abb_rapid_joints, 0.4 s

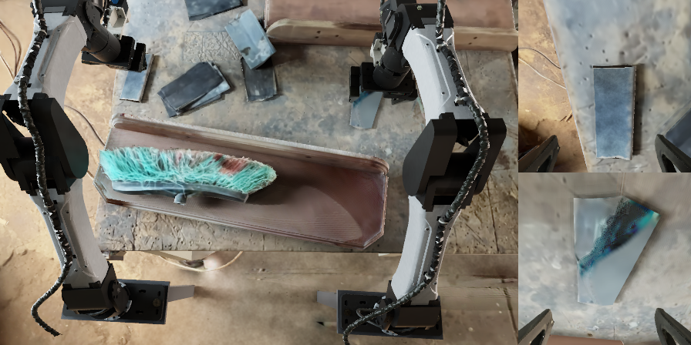R joints 4 137 124 -80 -2 4, 454 -246 59, -4 3 -100, 0 -100 -3, 92. L joints 6 135 120 -61 3 12, 516 320 61, 24 -3 -97, -13 -99 0, 89. Camera 52 -12 808, 28 1 -96, 5 -100 0
T_ROB_R: MoveAbsJ [3.9,137.2,124.4,-79.7,-1.7,3.6], vmax, fine, tool0;
T_ROB_R: g_MoveTo 92.4;
T_ROB_L: MoveAbsJ [5.6,135.0,120.2,-61.1,3.4,12.4], vmax, fine, tool0;
T_ROB_L: g_MoveTo 88.7;

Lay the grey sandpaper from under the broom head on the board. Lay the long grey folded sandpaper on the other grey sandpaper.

T_ROB_R: MoveAbsJ [3.4,138.0,126.3,-79.0,0.1,5.1], vmax, fine, tool0;
T_ROB_R: g_MoveTo 93.2;
T_ROB_L: MoveAbsJ [5.1,136.9,121.5,-61.4,3.2,11.8], vmax, fine, tool0;
T_ROB_L: g_MoveTo 89.0;
